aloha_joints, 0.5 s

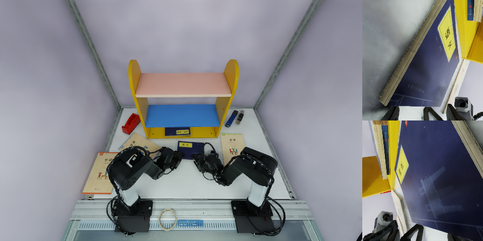R joints 47 107 22 57 2 93, 272 -27 31, 63 61 -48, -36 -32 -88, 49. L joints -38 100 23 42 8 -86, 281 57 30, 55 -60 -58, 40 -42 81, 49. Camera -126 65 894, 64 -1 -77, 0 -100 1
[-0.657, 1.739, 0.397, 0.726, 0.141, -1.497, 0.53, 0.818, 1.874, 0.376, 1.002, 0.036, 1.621, 0.54]

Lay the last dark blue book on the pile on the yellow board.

[-0.559, 1.840, 0.521, 0.674, 0.243, -1.424, 0.54, 0.706, 1.950, 0.506, 0.931, -0.059, 1.559, 0.55]
